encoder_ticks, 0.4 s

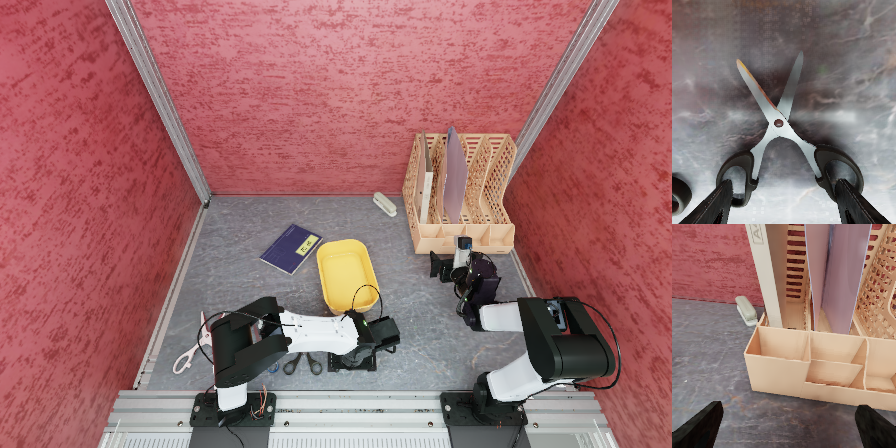R joints 2 90 21 53 -4 -3, 394 -283 119, 96 9 -28, 11 -99 3, 92. L joints -71 105 61 -47 -4 -72, 110 20 17, 6 3 -100, 1 -100 -3, 75. Camera -124 65 892, 63 -1 -78, 0 -100 1
2066,3069,2284,2646,2004,2014,92,1240,3239,2746,1515,2003,1234,75

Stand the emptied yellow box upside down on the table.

2066,3069,2284,2646,2004,2014,92,1333,3117,2846,1364,2017,1295,61
